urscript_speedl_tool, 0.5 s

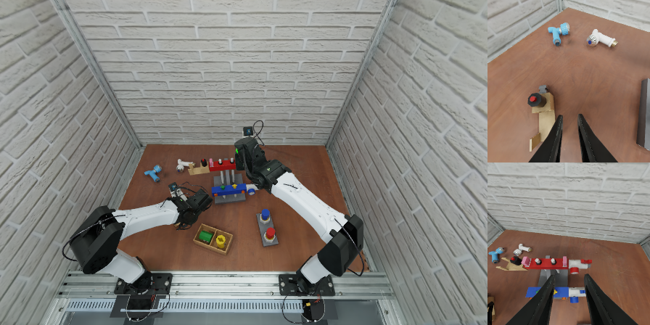R 11 571 527, -11 49 86, 99 0 13, 40. L -277 802 434, -44 65 62, 82 2 57, 19. Camera 889, 0 77 64, 100 0 0

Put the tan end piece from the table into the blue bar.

speedl(in_tool([0.000, 0.000, 0.000, 0.00, 0.00, 0.00]), a=5) # right
rq_move(140) # right
speedl(in_tool([-0.005, -0.028, 0.049, 0.03, -0.15, -0.15]), a=5) # left
rq_move(200) # left
